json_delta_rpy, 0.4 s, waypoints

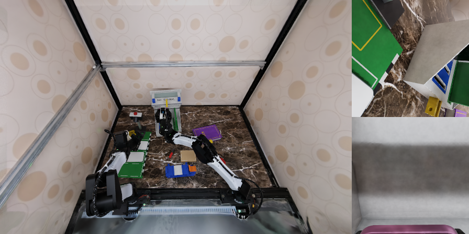R 531 148 183, 99 10 12, 10 -99 -2, 71. L 335 292 113, 75 -34 -56, 39 -46 80, 93. Camera -130 60 887, 64 -1 -76, -1 -100 0

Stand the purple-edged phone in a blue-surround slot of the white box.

{"right": {"position": {"x": -0.8, "y": -1.0, "z": -2.3}, "rotation": {"roll": -0.7, "pitch": 0.6, "yaw": -0.3}, "grip": 0.71}, "left": {"position": {"x": -32.6, "y": 18.3, "z": -11.2}, "rotation": {"roll": 10.1, "pitch": 14.3, "yaw": 16.4}, "grip": 0.94}}
